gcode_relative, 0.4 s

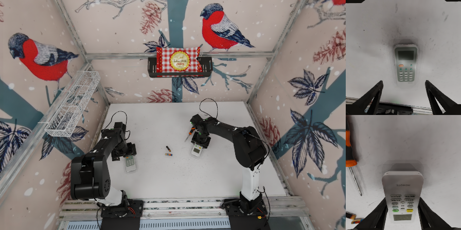R 340 -115 25, 5 4 -100, -44 -90 -5, 54. L 252 321 63, 2 -1 -100, 29 -96 1, 83. Camera -117 55 875, 64 -1 -77, -1 -100 0

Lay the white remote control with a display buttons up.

T1 G91 G1 X-0.6 Y-0.5 Z0.2 A0.1 B-0.2 C0.2 S39.8
T2 G91 G1 X1.7 Y1.0 Z1.1 A0.3 B-0.3 C-0.1 S84.4
